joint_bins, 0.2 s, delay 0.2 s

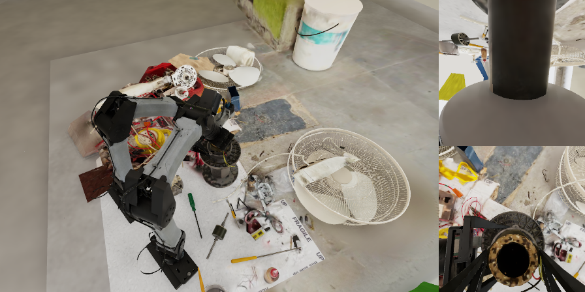R joints 25 90 89 -61 8 15, 355 -8 245, 49 8 -87, 15 -99 -1, 80. L joints 3 101 68 -44 71 -105, 347 11 187, 13 -94 -31, 99 14 -2, 91. Camera -5 -392 893, 41 44 -80, 73 -68 0

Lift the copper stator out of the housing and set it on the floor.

118 147 154 128 119 113 104 128 128 128 128 128 128 217
